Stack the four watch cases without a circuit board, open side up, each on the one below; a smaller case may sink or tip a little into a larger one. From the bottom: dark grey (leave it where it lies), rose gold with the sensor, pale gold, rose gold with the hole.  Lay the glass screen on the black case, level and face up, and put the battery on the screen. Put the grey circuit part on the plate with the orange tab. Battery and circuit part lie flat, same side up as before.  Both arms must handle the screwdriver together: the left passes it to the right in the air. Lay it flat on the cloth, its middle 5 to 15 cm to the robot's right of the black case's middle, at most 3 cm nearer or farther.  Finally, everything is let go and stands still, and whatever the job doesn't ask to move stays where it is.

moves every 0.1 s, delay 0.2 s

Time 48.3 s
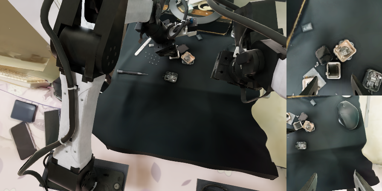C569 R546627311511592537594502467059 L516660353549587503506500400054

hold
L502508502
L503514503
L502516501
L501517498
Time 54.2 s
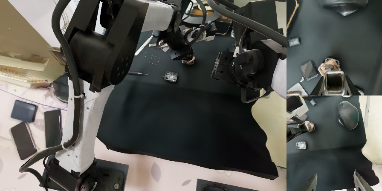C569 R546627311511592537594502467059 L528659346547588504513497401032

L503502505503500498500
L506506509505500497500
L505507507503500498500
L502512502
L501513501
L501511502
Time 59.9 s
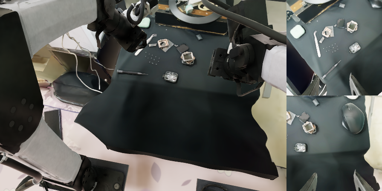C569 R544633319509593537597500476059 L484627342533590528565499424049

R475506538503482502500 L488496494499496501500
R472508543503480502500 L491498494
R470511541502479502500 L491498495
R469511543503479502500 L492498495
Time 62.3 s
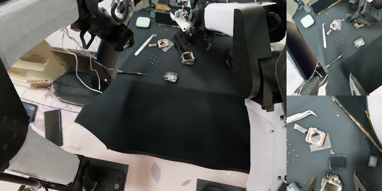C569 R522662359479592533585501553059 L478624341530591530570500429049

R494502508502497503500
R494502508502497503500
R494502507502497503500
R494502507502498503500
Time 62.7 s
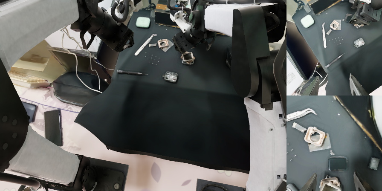C569 R522663360478592533584500554059 L478624341530591530570500429049

R496502505501498502500
R497501503
R498500502
hold
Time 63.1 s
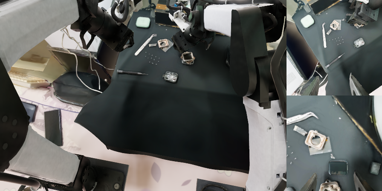C569 R521664361476591534583501556059 L478624341530591530570500429049

hold
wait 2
R502506501
R503511502
R504514502
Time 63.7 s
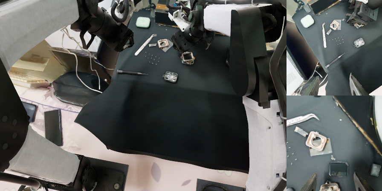C569 R521664362475591534583502556059 L478624341530591530570500429049

R504513501499501500500
R503507501
R501504502
R500504502
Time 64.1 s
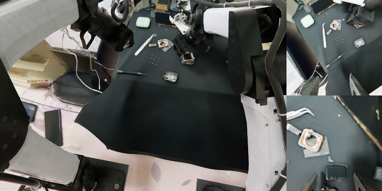C569 R522669362476591533583502556059 L478624341530591530570500429049

R500506501
R500508500
R500508500
R500505500
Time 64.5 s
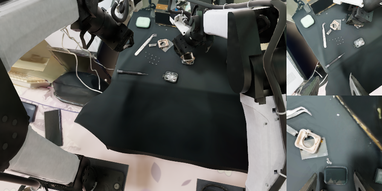C569 R522670362476591533583502556059 L478624341530591530570500429049

hold
hold
hold
R501513492497500500495
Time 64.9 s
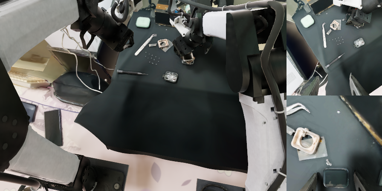C569 R522672362476591533583502556059 L478624341530591530570500429049

R502525484493500499495
R502525483492500499495
R501524483493500499495
R501524482492500499495
R501524481492500499495
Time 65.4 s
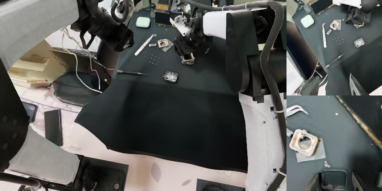C569 R522672363476591534583502555051 L478624341530591530570500429049

R500524480492500499495
R499524480492500499495
R499524479492500499495
R498524479492500499495
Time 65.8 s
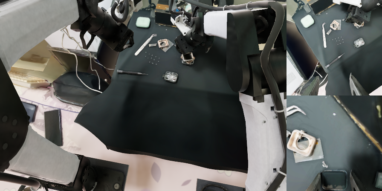C569 R523672364476591534583501555044 L478624341530591530570500429049

R499523479492500499500
R500522480493500500500
R500522481493500500500
R499506487496500500495
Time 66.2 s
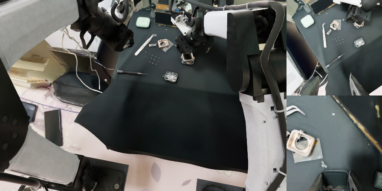C569 R523672364476591535584501555042 L478624341530591530570500429049

R497489495500500500508
R496473502504500501500
R496457509507500501500
R497442509508500501500
R497427510509500501500
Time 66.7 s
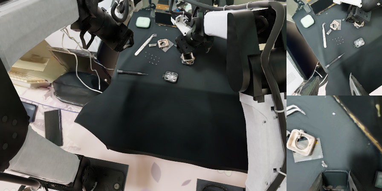C569 R523671363476591533584502555042 L478624341530591530570500429049

R496429513510500502500
R493434506510507501500
R491444493506515501500
R489455481504521500500
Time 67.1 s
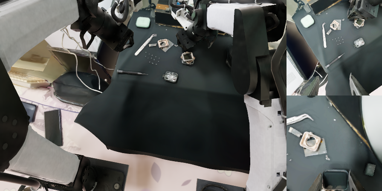C569 R523661363476590536584501554042 L478624341530591530570500429049

R489459481505525499500
R491466480505527499500
R494472479504529499500
R496475478504530499500
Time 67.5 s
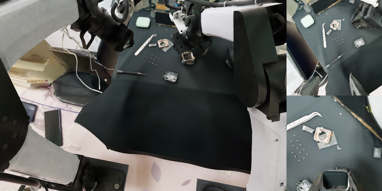C569 R518658352483592536592502538042 L478624341530591530570500429049

R495476479505530499500
R494475481506530499500
R494476482507530499500
R498473493508523499500
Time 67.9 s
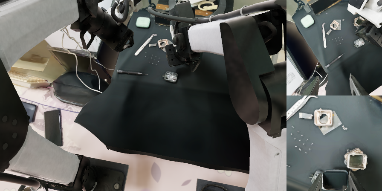C569 R515661340495594533599500514042 L478624341530591530570500429049

R499476496508522500500
R499478497509521500500
R499481495508521499500
R498478501509515500500
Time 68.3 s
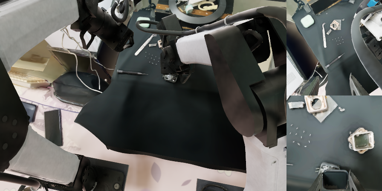C569 R514663334504595531600498494042 L478624341530591530570500429049

R498478504509513500500
R500481503508512500500
R500482504508511500500
R498483503507510499500
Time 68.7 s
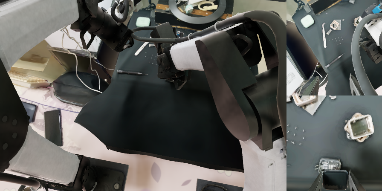C569 R513665331509595531598497482042 L478624341530591530570500429049

R499484503507509499500
R499486502506509499500
R500489500505509499500
R501489501505507499500
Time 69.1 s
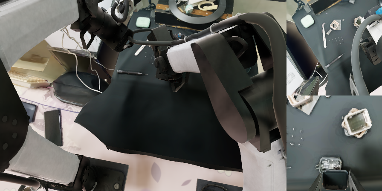C569 R512665330511594532596498474042 L478624341530591530570500429049

R502489501504505498500
R503489501504504498500
R503489502504503498500
R502489502504502498500
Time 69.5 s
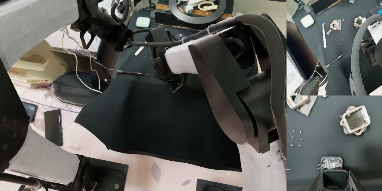C569 R512665330512594532595498470042 L478624341530591530570500429049

R502489502504502498500
R501489503504501498500
R500488505504501499500
R499488505504501500500
